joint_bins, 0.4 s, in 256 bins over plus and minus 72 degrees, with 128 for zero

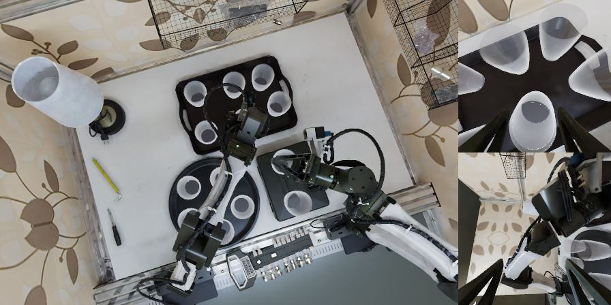R joints 30 57 34 20 -25 85, 271 -71 295, 58 82 -4, 2 -7 -100, 94. L joints -42 129 101 -24 -13 -12, 457 -50 85, 60 -22 -77, -41 -91 -6, 73. Camera 254 64 974, 11 -3 -99, -29 -96 0

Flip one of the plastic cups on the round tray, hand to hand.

133 132 127 134 133 128 255 128 121 130 119 128 127 197
